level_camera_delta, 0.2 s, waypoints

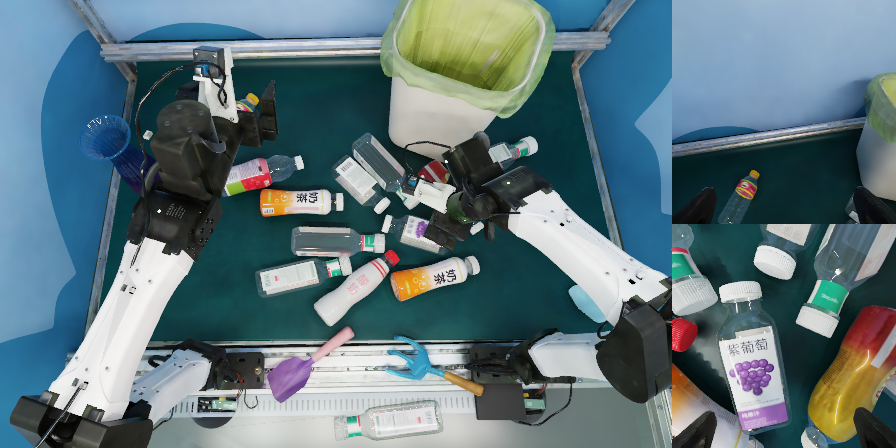R 199 768 268, -20 96 19, 43 -9 90, 90. L -147 506 383, 15 22 96, 99 1 -16, 89. Camera 878, -1 95 31, 100 1 0

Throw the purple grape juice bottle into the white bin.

R495503479488491495500 L466520475494499501501
